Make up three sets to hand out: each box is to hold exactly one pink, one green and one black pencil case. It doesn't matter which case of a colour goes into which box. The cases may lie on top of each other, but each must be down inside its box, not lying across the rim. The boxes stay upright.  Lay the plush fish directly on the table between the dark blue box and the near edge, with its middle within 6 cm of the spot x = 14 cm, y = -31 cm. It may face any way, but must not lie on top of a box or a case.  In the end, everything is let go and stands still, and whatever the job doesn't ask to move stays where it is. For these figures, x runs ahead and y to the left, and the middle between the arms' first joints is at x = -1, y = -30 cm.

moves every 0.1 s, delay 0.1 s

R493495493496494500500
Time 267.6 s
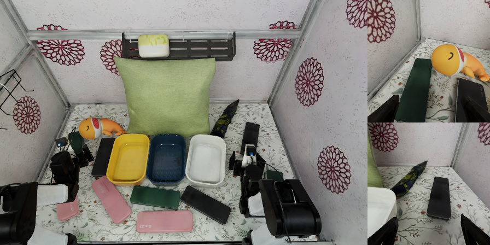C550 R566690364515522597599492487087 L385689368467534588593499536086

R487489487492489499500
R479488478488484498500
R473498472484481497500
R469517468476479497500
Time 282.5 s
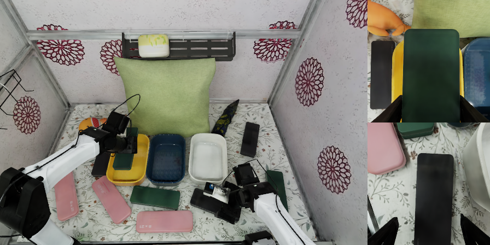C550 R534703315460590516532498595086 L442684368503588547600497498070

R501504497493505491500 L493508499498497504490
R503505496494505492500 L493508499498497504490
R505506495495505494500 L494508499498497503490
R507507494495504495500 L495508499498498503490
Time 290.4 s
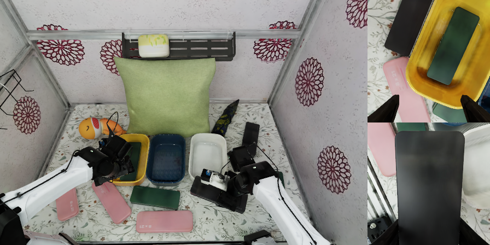C550 R534687317468594511535501594070 L434689338487593534590497543086

L479509455496484503500
L482512460497484503500
L484516470497486504500
L486518477498488504500
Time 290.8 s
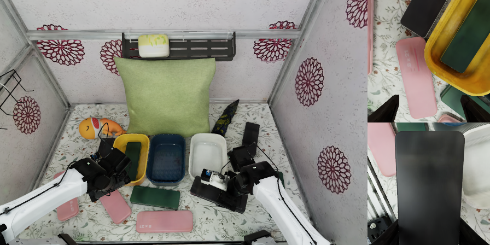C550 R534687317468594511535501594070 L433692328484594530585497552086

L486517484499489504500
L488515488500491503500
L490513492500492503500
L491512494500493503500
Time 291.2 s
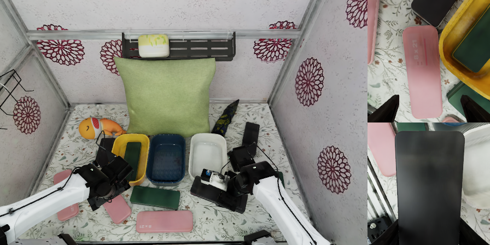C550 R534687317468594511535501594070 L431697323482595527580498561086

L491511495500495503500
L491512494499495504500
L491511494499496504500
L491511494499496504500
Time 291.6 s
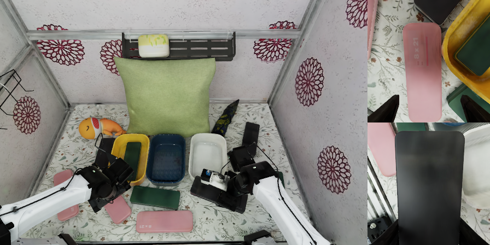C550 R534687317468594511535501594070 L431700323481595526577498564086

L490511494499496504500
L490512494499496504500
L490509494498497504500
L490506494499498504500
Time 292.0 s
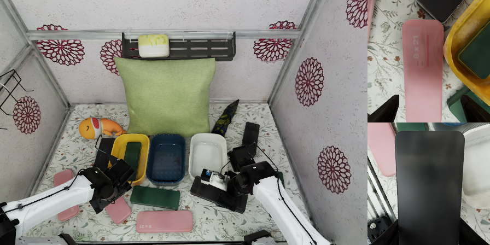C550 R534687317468594511535501594070 L431702323481595525575498566086

L490504494499498504500
L490504493499498504500
L489504493498498505500
L489503493498499505500
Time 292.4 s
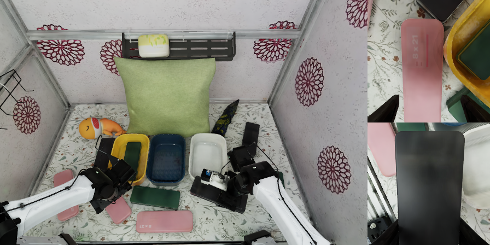C550 R534687317468594511535501594070 L431703323481595526575497566086

L490502494498499504500
L492502495498499504500
L494501496499500503500
L497500498
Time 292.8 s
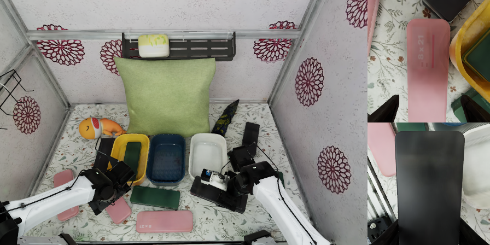C550 R534687317468594511535501594070 L430703322478594524574500567086

L498500498
hold
hold
hold
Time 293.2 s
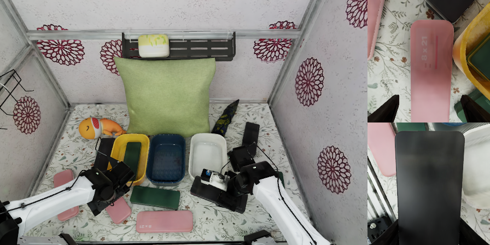C550 R534687317468594511535501594070 L429704321477594524574502567086

hold
L502507499
L503514499
L503518500
L505518503
L505515505502499497500
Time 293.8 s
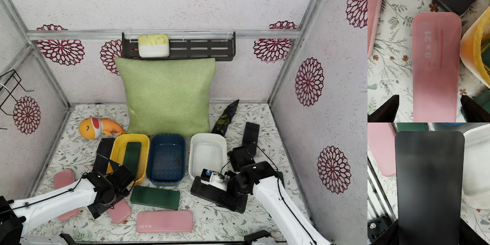C550 R534687317468594511535501594070 L428707320475594522575504566086

L506512506503500497500
L506510507502500497500
L505509506
L504510505
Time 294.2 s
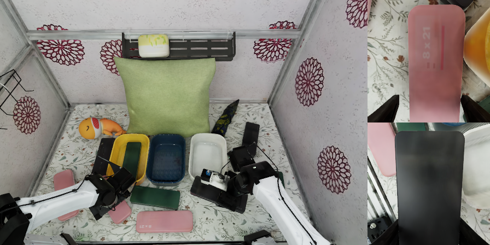C550 R534687317468594511535501594070 L429711320477594524575502566086

L503509503
L504509504
L504509504
L504507504
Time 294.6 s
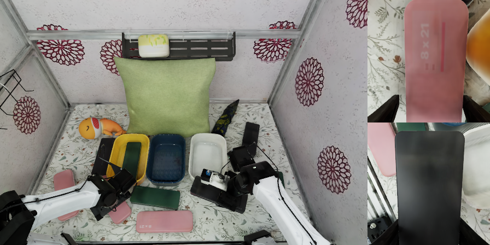C550 R534687317468594511535501594070 L429714320476594523575502566086

L504504503
L504502503
L503502503
L502502503
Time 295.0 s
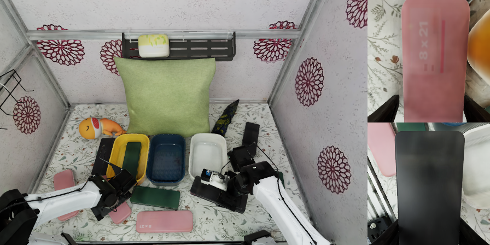C550 R534687317468594511535501594070 L429714320477594524575502566086

L502502503
L503502502
L502502501
L502501500
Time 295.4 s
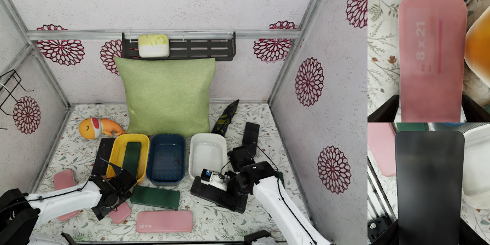C550 R534687317468594511535501594070 L429714321477594524575501566086

hold
hold
hold
R491500508500506500490 L501501499500500500460
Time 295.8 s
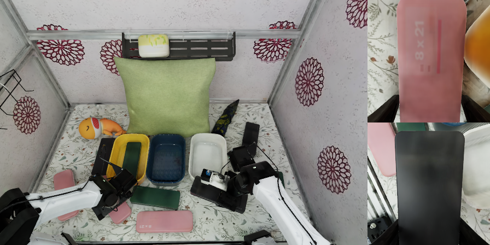C550 R534687317468594511535501594070 L430715321478594524575501566086

R482500516500512500490 L500501500500500500460
R474500525500518500490 L500500500500500500460
R472499533502523500490 L499500500500500500460
R471498537503527500490 L500499500500500500460
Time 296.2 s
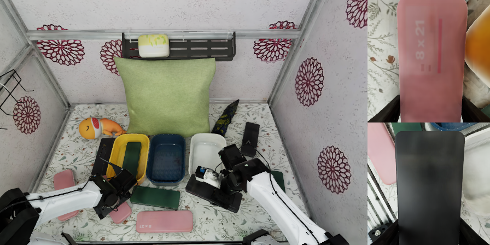C550 R527688321470595511544504590070 L430715321478594524575501566076

R471497539504528500490 L500497500
R470496540504529500490 L492490495
R471496541504530500490 L483483490
R471496540504530500490 L481472489
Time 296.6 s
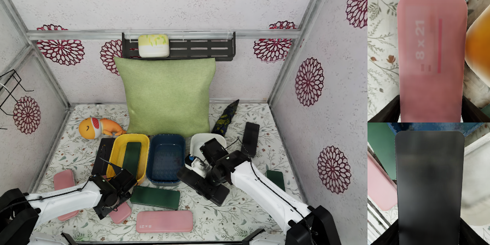C550 R517688330475595517563503577070 L429713320479595525575500566076

R471496539504529500490 L483464490
R471496538505529500490 L488459492
R471497538505529500490 L492454495
R472497538505529500490 L494451497
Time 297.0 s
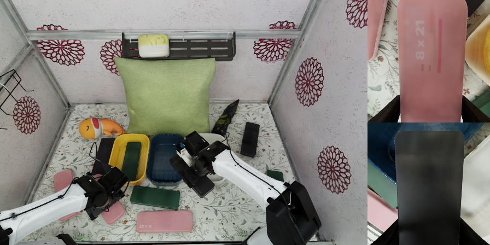C550 R506688340481596522580503560070 L426702319479594525575499566076

R472497538504529500490 L493452496
R473497536504528500490 L493458494
R474498534503528499490 L492463494
R479500528503525498490 L493475494
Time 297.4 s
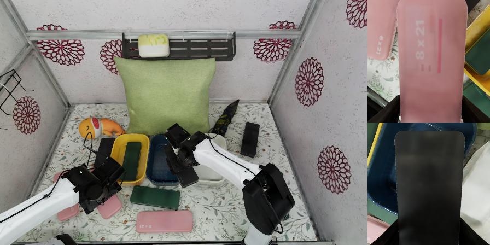C550 R497687349485595527591503541070 L426691319479594525575499566076

R483501525502524497490 L494485495
R489501520502521497490 L495491496
R491501518502518497490 L496491498
R494502515502515497490 L497491500
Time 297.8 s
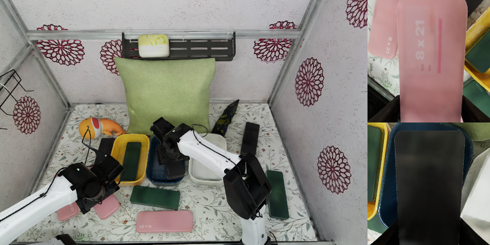C550 R488687357491595530598503520070 L425688317477595523575502566076

R495502513502513496490 L498491501
R496502511502511496490 L499492502
R498502510502510496490 L500494502
R499503508502509496490 L499497501
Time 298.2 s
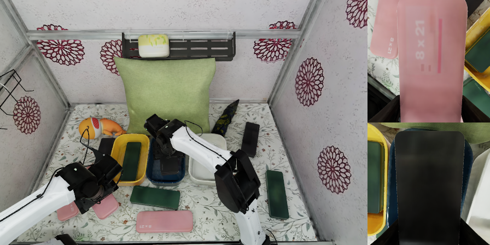C550 R485687360493595530599503512070 L424686317478595524575501566076

R499503508502508496490
R499503508502507496490
R498503509503507496490
R499503509503507496490
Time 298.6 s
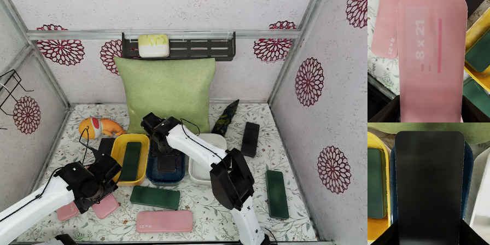C550 R483687362496595530600503505070 L424686317478595524575501566076

R499503509503507496490
R501503507502505496490
R503503505502504496490
R504503503502503496490
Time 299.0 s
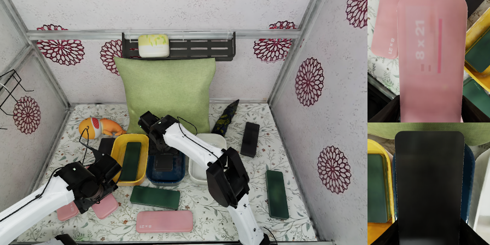C550 R482687363497595530600503501070 L424686317478595524575501566076

R504503504503503496490
R503503504503502496490
R503503505503502497490
R502503504503501497490
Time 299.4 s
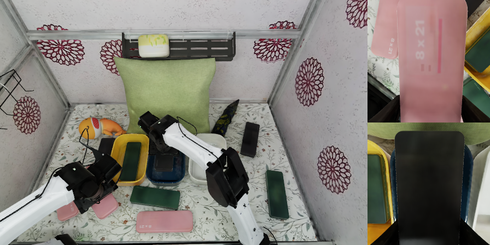C550 R482687363498595530600502500070 L424686317478595524575501566076

R502502503502501498490
R501501502
hold
hold
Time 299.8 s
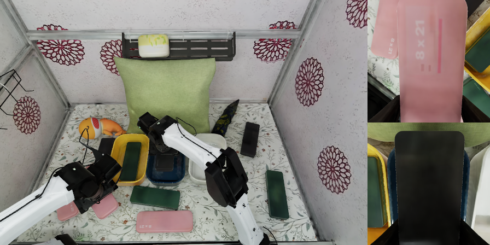C550 R483687364501595532600499499070 L424686317478595524575501566076

hold
hold
R499506499501500501490 L505500512500505500490
R498511497501501501490 L510500524500511500490
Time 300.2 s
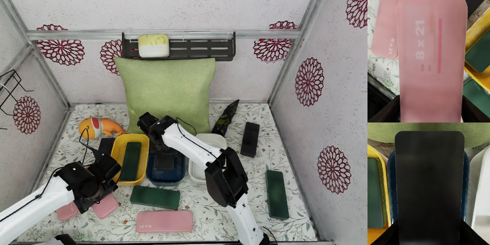C550 R483687365501595533600500499070 L424686318478595524575501566076

R499521496 L514501532500515500490
R499525498 L516503534500517500490
R499527500 L517504532499518500490
R499528502503501502490 L518503532499519499490
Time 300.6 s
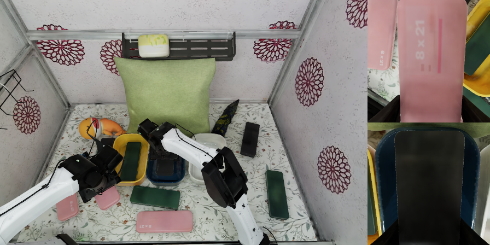C550 R483697363502595531600498498070 L426685328480594528583502556076

R498528503503500502490 L519504531499519498490
R497529504503500502490 L520504531499519498490
R496531504502500502490 L520504531498519497490
R497534503 L521504532498519497490
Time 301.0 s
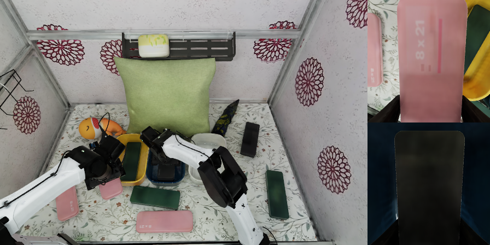C550 R483706363502594533600499498070 L430685337483594530591503542076

R498530502 L520504530499518497490
R498524501 L520505528499518497490
R497517502 L519505525499516497490
R498514501 L519505524499515497490
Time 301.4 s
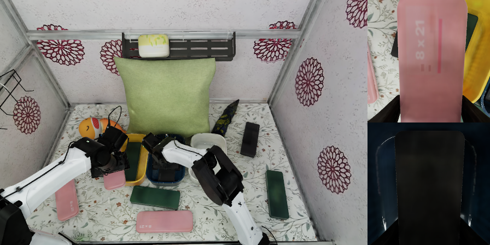C550 R483715363501594533600499498070 L433685346488594531596503527076

R500511500 L518505522499514497490
R502510498 L517505520499513497490
R502509498499500500517 L515505517499511497490
R502508497499500500517 L514505515499510496490
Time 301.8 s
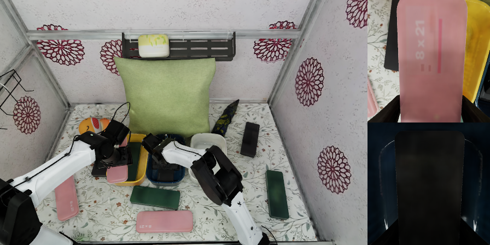C550 R482715364500594534600501498070 L436685352491594532599504517076

R502506497499500499516 L513505513499508496490
R506505495 L513505513499507496490
R506499495497500499500 L513505512499507497490
R506493495497500499500 L513505511499507497490
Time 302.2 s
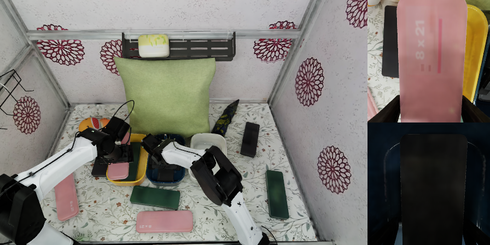C550 R481715365499593536600501498086 L437685355493594532599504511076

R506478495497500499500 L512505510499506496490
R505463495497500499500 L511505509499505496490
R503460496 L511505508499504496490
R502450498 L511506507499504496490
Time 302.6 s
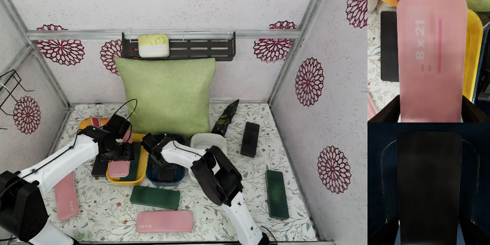C550 R482712364502594534600499498086 L438685357494594532600504507076

R504444496 L511506507499504496490
R504441496 L511506507499504496490
R515444499 L511505509499504496490
R528452501 L511505509499504496490
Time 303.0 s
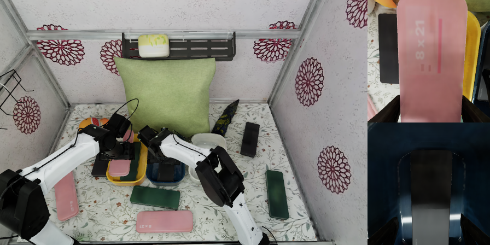C550 R481702365501594534600499498086 L438685358495595532600504505076

R540461504 L511506510499504496490
R547468507 L511506509499505497490
R548475506 L511506507499504497490
R546479505498498500500 L510506505499503496490
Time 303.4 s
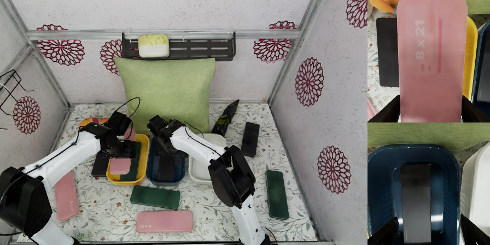C550 R494693369502594535600499495086 L439685360496595532600504502076

R544479505499499501500 L510506504499502496490
R543478505499500502500 L509506504499502496490
R543478506 L509506504499502496490
R542477507500500503500 L508505503500501497490
